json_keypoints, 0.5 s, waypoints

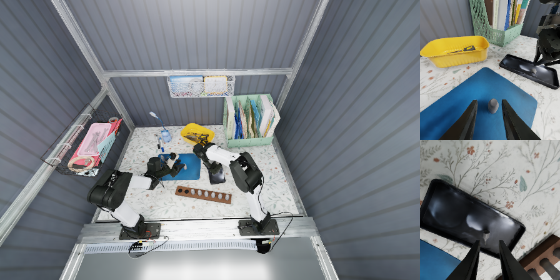R 313 -98 53, 11 -26 -96, -80 -60 7, 29. L 355 118 75, 61 -70 -37, -75 -66 2, 41. Camera -130 -60 892, 63 -1 -77, -3 -100 -1
{"right": {"points": [299.6, -66.2, 167.7, 332.5, -83.0, 50.9, 293.0, -112.7, 54.5]}, "left": {"points": [282.2, 202.7, 119.3, 331.9, 98.2, 75.2, 378.1, 138.6, 74.1]}}

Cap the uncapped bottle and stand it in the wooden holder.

{"right": {"points": [300.9, -64.0, 172.7, 340.8, -83.4, 58.3, 297.5, -109.4, 58.8]}, "left": {"points": [284.6, 199.5, 120.0, 333.0, 93.7, 77.7, 379.9, 132.9, 77.2]}}
